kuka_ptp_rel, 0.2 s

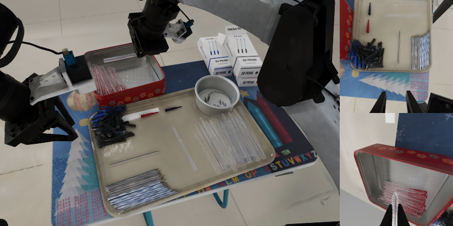R joints 41 145 144 -63 -1 109, 444 78 109, 32 31 -90, -86 -31 -41, 9. L joints -13 61 51 -65 26 54, 180 193 149, 14 -47 -87, -94 -33 3, 30. Camera -73 44 497, 63 -6 -78, -6 -100 3

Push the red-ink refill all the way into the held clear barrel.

R: PTP_REL {A1 0.44, A2 1.93, A3 1.23, A4 -0.74, A5 0.72, A6 1.05}
R: GRIP(6.2)
L: PTP_REL {A1 0.01, A2 -0.03, A3 0.12, A4 0.08, A5 -0.04, A6 -0.10}
L: GRIP(30.5)
